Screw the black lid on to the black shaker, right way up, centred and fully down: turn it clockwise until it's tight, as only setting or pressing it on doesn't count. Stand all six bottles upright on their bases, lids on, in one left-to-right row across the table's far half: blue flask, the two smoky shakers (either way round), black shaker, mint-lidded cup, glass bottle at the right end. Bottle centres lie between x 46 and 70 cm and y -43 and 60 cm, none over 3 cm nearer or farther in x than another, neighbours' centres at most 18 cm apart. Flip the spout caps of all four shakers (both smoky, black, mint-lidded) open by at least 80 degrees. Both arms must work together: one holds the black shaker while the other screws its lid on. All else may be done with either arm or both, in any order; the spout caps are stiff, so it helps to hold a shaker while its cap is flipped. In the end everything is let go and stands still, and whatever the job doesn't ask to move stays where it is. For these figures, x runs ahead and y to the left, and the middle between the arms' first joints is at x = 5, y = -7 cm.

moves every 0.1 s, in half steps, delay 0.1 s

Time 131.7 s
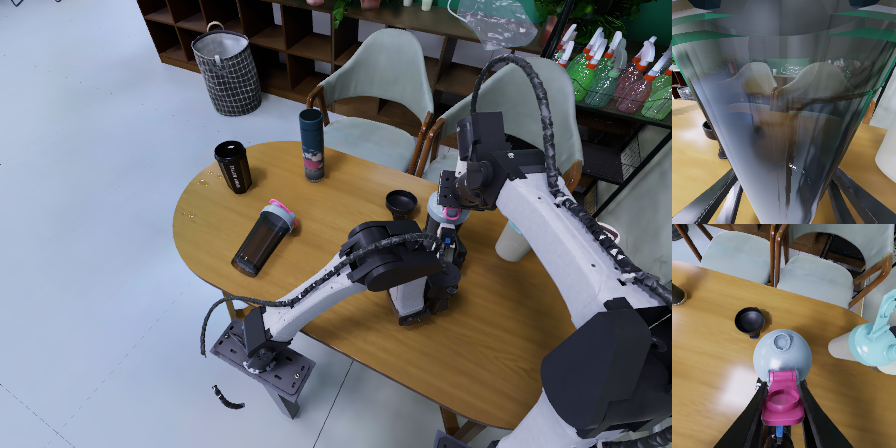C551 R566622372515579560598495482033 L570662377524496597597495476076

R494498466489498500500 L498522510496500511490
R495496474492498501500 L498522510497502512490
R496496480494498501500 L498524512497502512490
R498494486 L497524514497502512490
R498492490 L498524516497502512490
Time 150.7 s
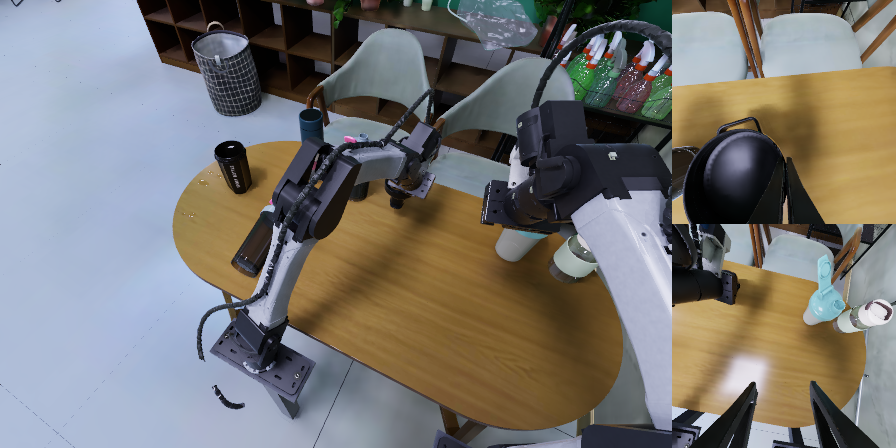C551 R575607346518584551597495475055 L559655410538578549583495444005

L500506500
L500506500
L501506502
L501506502
L500506500
L502506499
L500506500
L500506500
R487502501512488497509 L498484496490498491496
R476502500522476495509 L496462491479494481496
R465502500531464491505 L490442478468494472496
R456492510539458490500 L477428471462492468496
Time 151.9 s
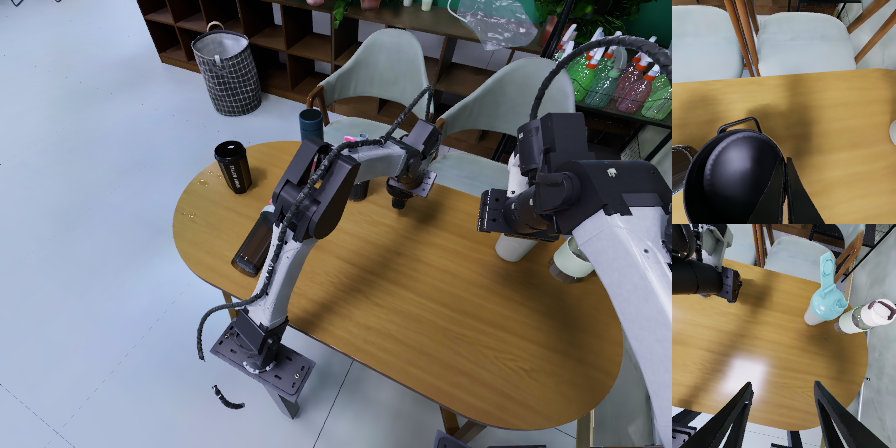C551 R574609344516582555598495479064 L560653409541579545582488445005

R450488521543454488500 L465418454459492465496
R450488526545454487500 L465406443460492463496
R450488526544454485500 L466406432461494465496
R449486524545456487500 L463418424458494468496
R458480525536466489500 L467454434463498479496
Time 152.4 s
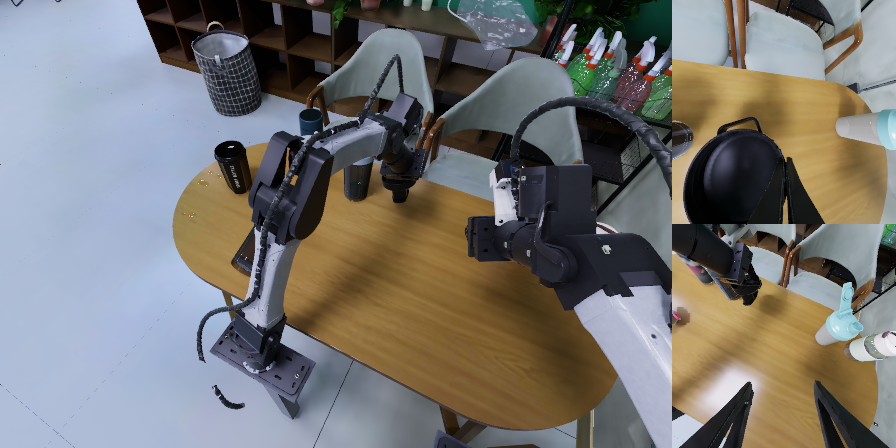C551 R567611341505568573600491502064 L554637404556577532580461455005

R459478522537466490500 L464466433461498480496
R459480520536466489500 L460468428459498481496
R462488512531470491500 L463470433464498483496
R459484511533468490500 L462454432465496480496
R456482510537466490500 L462446427464498476496
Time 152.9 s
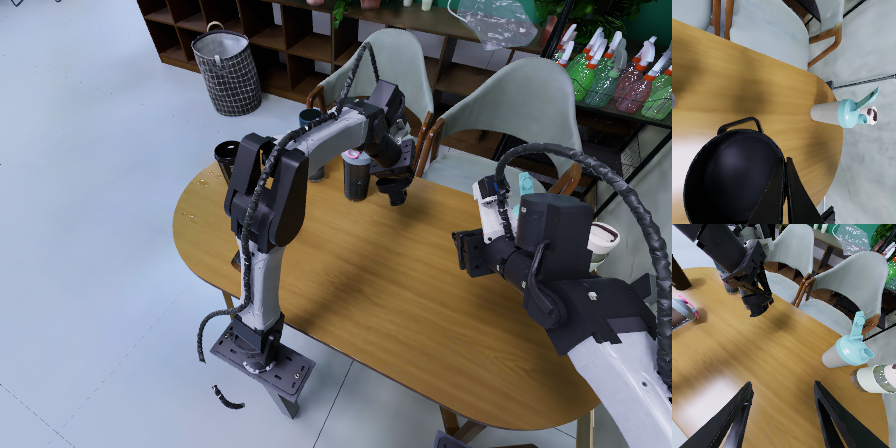C551 R561612341494554584597484517064 L548628395564574519575443467005

R460484509533470490500 L464456431465498480496
R457484507535468489500 L461454430464498478496
R456480508538468488500 L459454424462498477496
R459484507535470489500 L462462427463498481496
R458482503536468489500 L461454425463498479496
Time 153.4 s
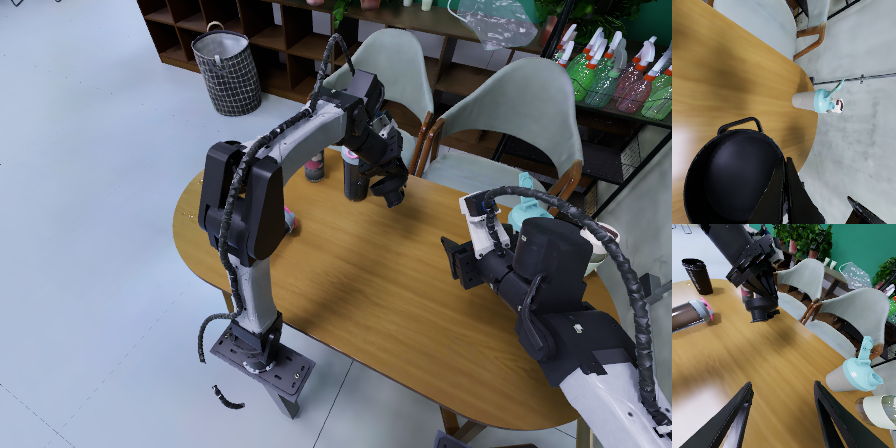C551 R557612340484542589593476528064 L542619387572568510569430478005

R456476504539468490500 L461452421462498477496
R460480502537470490500 L464458426463500479496
R459480500537470490500 L462456423462498477496
R457478501541468489500 L463452420461498475496
R461478500537472490500 L466460426463500479496
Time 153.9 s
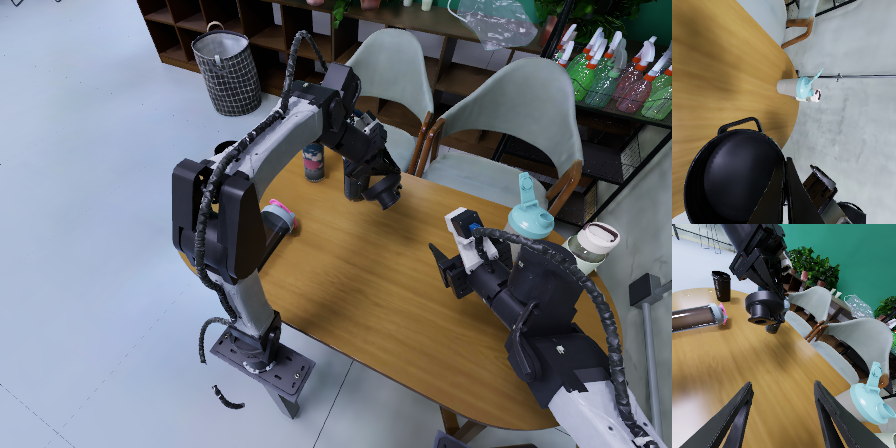C551 R550614338470527591585465539064 L533609376581559501559419495005

R462476499539472490500 L466454426462500477496
R464474498537474490500 L470458430464500476496
R469476498535476489500 L471464432464500478496
R474482500529480492500 L476470440469500483496
R470486500535476489500 L485482456475502487496
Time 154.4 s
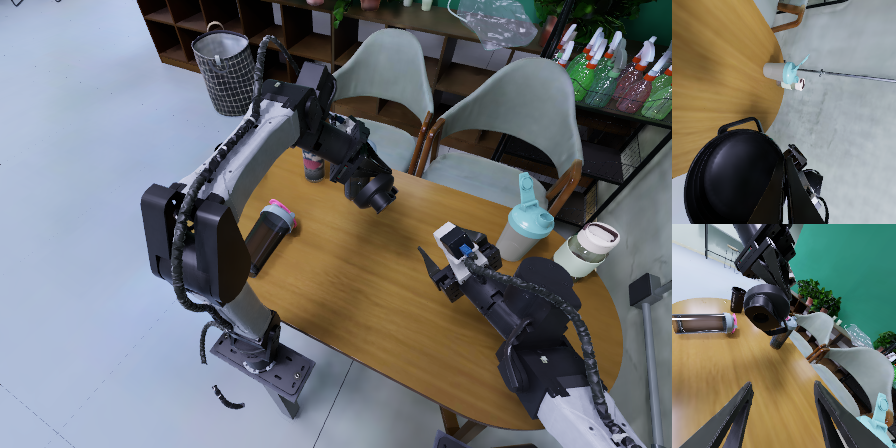C551 R545613337457512590577454543064 L527601367587548496549413509005

R465492500538472486500 L494494470481502491496
R471494499532476488500 L496502480484502494496
R474484500534476488500 L497502482488502497496
R476478500536478489500 L497502482489502496496
R477484501536478489500 L495502485489502496496
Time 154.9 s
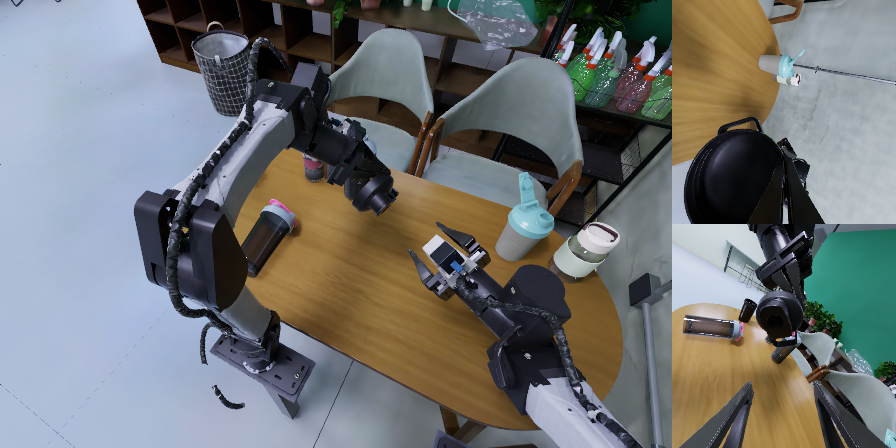C551 R540613337445501584568443545064 L526599364589546493546412514005

R477490501534478488500 L496502486492502497496
R479486502536478487500 L498500490
R480484504538478488500 L499498494
R484486503530482489500
R488488498523488492500
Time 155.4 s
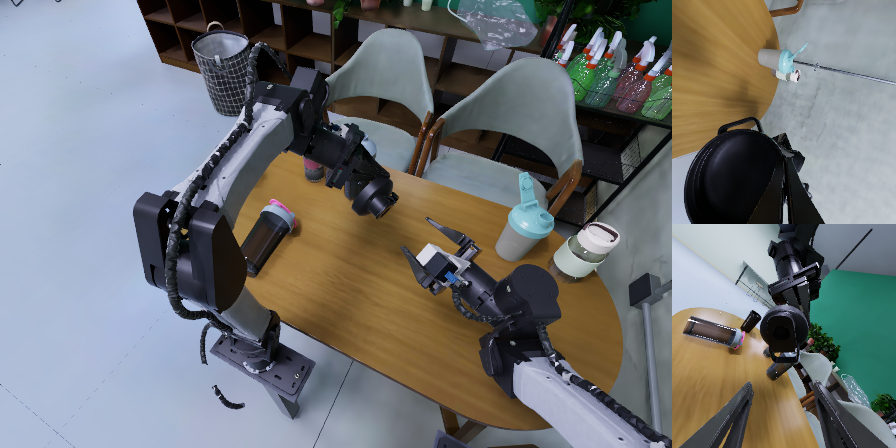C551 R536613338435492576559432543064 L526599362589544491545412517005

R493486494515494495500
R497490499510498498500
hold
hold
R501506502
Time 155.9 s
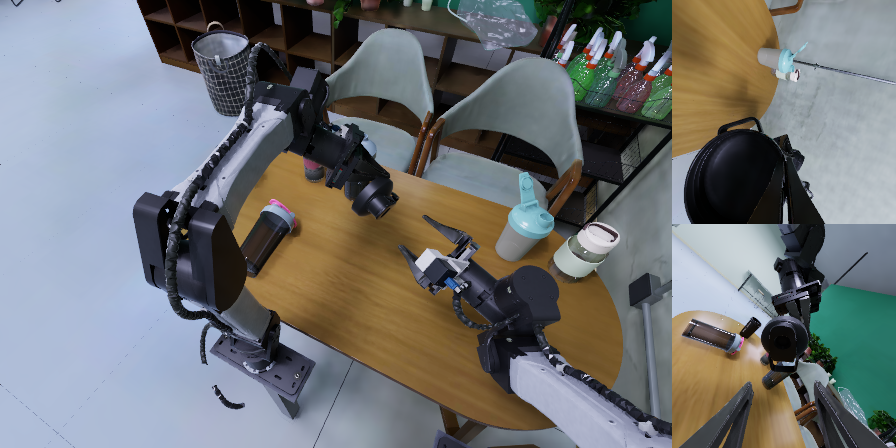C551 R535611337432487572556427540064 L526599362589544490545412517005

R501506502
R501504502
R501504502
R501504502
hold
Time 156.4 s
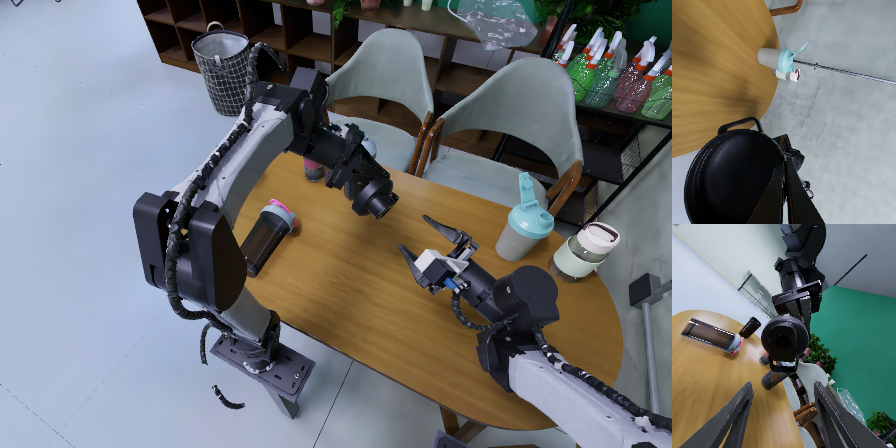C551 R535611338431487572555427540064 L526599362589544490545412517005

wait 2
R482498523503500503500
R467496540507500506500
R459490552510500509500
R469470535515502509500
R478454529517504508500
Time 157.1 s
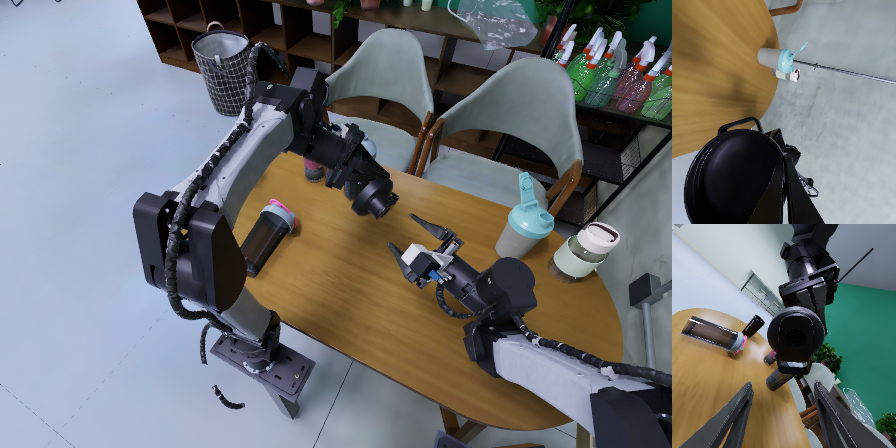C551 R531616343431488571555428542064 L526599362589544490545412517005

R478454525517504508500
R475462528512502508500
R480474524507502506500
R485476520504502505500
R486474517504502505500
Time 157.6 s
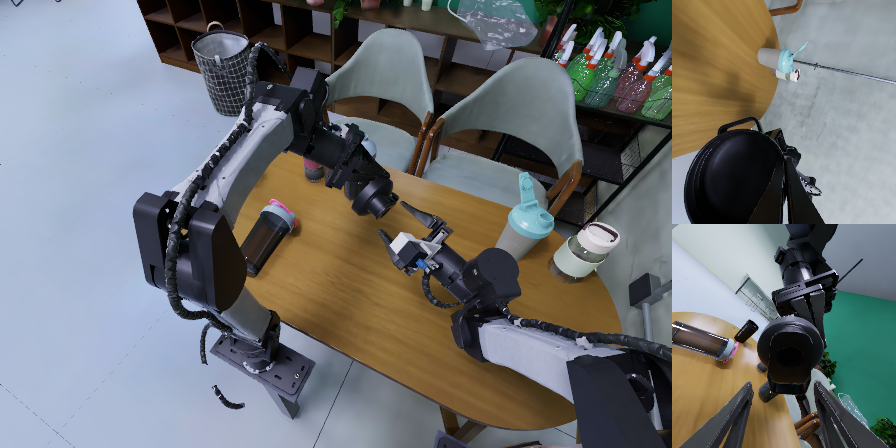C551 R527613348431483571557427537064 L526599362589544490545412517005

R482478519504502505500
R485484515
R487486514
R487482514
R486480513
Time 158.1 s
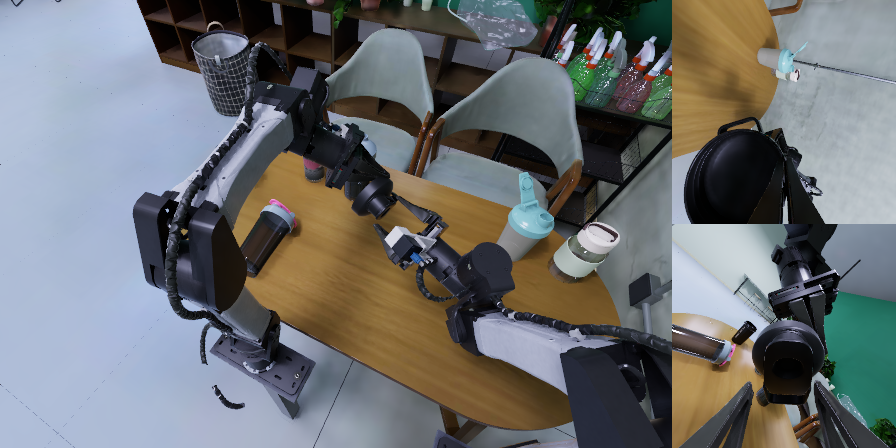C551 R525612350432482571557427537064 L526599362589544490545412517005

R486482513
R489486509
R492486508
R493488505501500502460
R493488505501500502460
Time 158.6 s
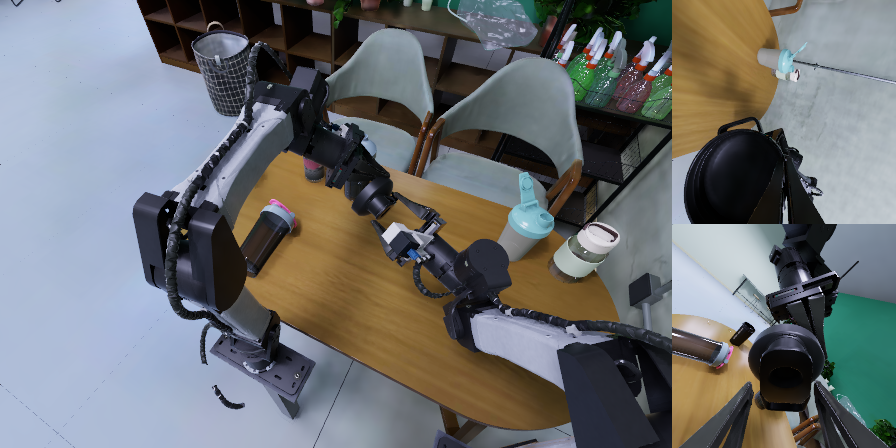C551 R524611351432481571558427536064 L526599362589544490545412517005

R493492505501500502460
R493492505501500502460
R494492502501500502460
R496494502501500502460
R498494501
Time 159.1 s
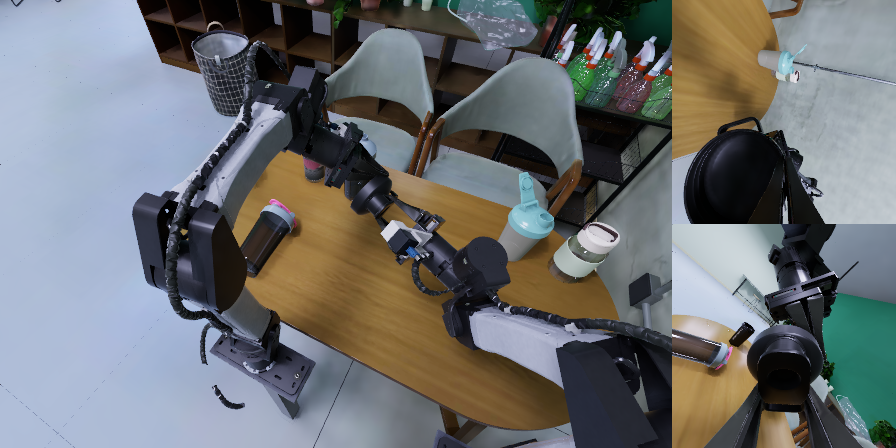C551 R524610352432481571558427536041 L525599363589544491545412517005

R498494501
R497494499
R497492499
R497492499
R499492498
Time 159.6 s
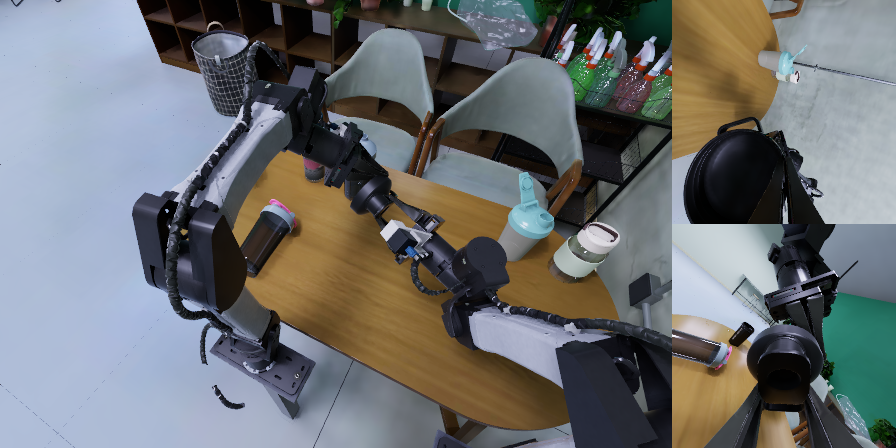C551 R524610352433481571558427536041 L525599363589544492545412517004

R499492498
R499494498
R499494498
R499494498
R499494498
R499494498
R499494498
R499494498 L501502497497500499526
R499494498 L501502497497500499526
L501502497497500499519
R506508499 L497504497
R506510499 L498504496
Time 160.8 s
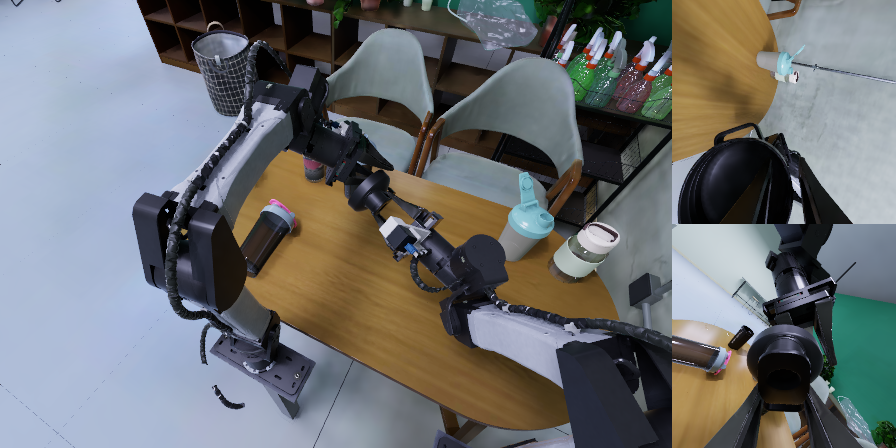C551 R523608352432479571559428536041 L526598363590544492544412515029

R506510499 L498504494
R506510498 L479498516
R506508498 L460490535
R523504499491508489490 L444486552504500500540
R540502502479516483490 L435480561520500500540
